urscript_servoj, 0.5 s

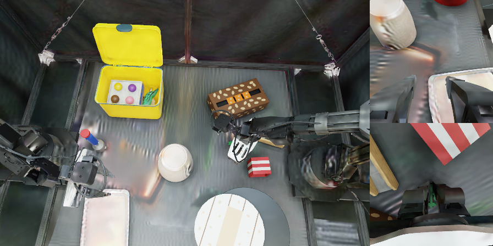R joints -13 -2 45 -1 43 22, 63 -203 27, 2 3 -100, -82 57 1, 3. L joints -35 -33 61 42 30 -66, -98 204 132, -6 -67 -74, -100 4 5, 42. Camera -189 -24 871, 37 2 -93, 6 -100 0
servoj([-0.2279, -0.0263, 0.7793, -0.0191, 0.7524, 0.3832]) # right
rq_move(243) # right
servoj([-0.6034, -0.5776, 1.0700, 0.7409, 0.5192, -1.1450]) # left
rq_move(96) # left

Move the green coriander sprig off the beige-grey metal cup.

servoj([-0.2250, 0.0017, 0.7868, -0.0165, 0.7533, 0.3840]) # right
rq_move(255) # right
servoj([-0.4662, -0.4628, 1.0639, 0.7780, 0.1812, -0.7461]) # left
rq_move(114) # left
